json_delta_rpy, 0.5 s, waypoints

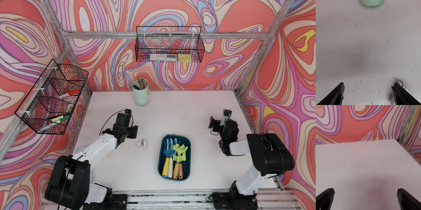R 417 -321 100, 94 -13 -31, -14 -99 -3, 96. L 349 221 106, 63 -4 -77, -17 -98 -8, 76. Camera -116 61 887, 63 -1 -77, -1 -100 0

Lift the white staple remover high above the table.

{"left": {"position": {"x": -37.2, "y": -42.1, "z": -9.3}, "rotation": {"roll": 2.9, "pitch": 27.0, "yaw": -2.1}, "grip": 0.77}}
